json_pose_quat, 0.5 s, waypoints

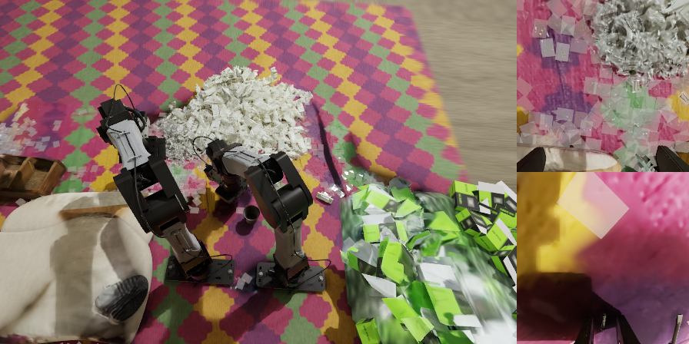R 239 58 13, -1 -1 -100, 84 -55 0, 20. L 309 329 131, 31 4 -95, 17 -99 2, 88. Camera -179 -30 907, 51 1 -86, 7 -100 2
{"right": {"position": [0.239, 0.058, 0.013], "rotation": [0.002, 0.880, 0.475, -0.008], "gripper": 0.020}, "left": {"position": [0.309, 0.329, 0.131], "rotation": [0.006, -0.984, -0.084, -0.159], "gripper": 0.088}}

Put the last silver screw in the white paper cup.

{"right": {"position": [0.239, 0.057, 0.013], "rotation": [0.004, 0.880, 0.474, -0.008], "gripper": 0.000}, "left": {"rotation": [0.007, -0.984, -0.083, -0.160], "gripper": 0.034}}
